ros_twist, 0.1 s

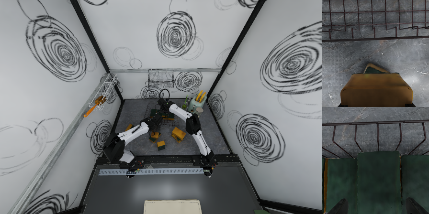R 463 8 105, 49 -2 -87, -14 -99 -6, 70. L 252 105 113, 36 -11 -93, -20 -98 4, 53. Camera -129 65 889, 64 -1 -77, -2 -100 0

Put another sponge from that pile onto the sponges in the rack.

right_twist: {linear: {x: 0.034, y: -0.021, z: 0.090}, angular: {x: 0.68, y: -0.04, z: -0.14}}
right_gripper: {position: 0.078}
left_twist: {linear: {x: 0.065, y: -0.085, z: 0.033}, angular: {x: -0.52, y: -0.07, z: 0.23}}
left_gripper: {position: 0.019}
